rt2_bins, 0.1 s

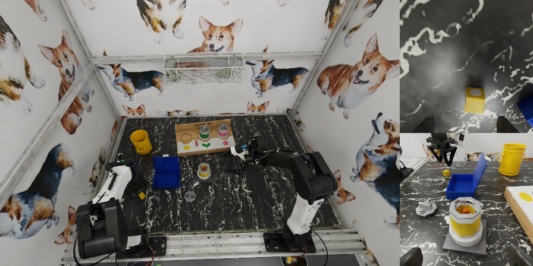R 325 -65 115, -5 98 -21, 100 5 1, 80. L 212 351 62, 1 10 -99, 75 -66 -6, 61. Camera -119 58 878, 64 -1 -77, -3 -100 -1

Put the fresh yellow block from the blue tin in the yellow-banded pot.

0 128 128 128 128 128 128 31 132 131 123 120 135 130 81
